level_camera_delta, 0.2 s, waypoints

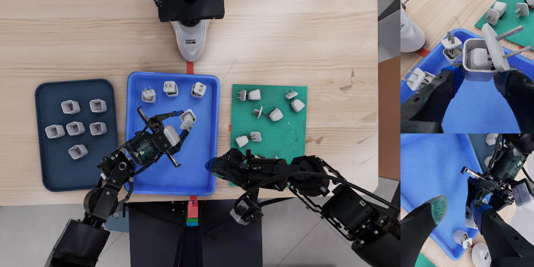R 36 547 -91, -78 62 -3, -57 -70 43, 29. L -27 625 20, 73 42 55, 54 16 -83, 31. Camera 724, 2 100 -3, 100 -2 0

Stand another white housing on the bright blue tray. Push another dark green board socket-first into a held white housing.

R557526519487521492506 L521532517487480496469
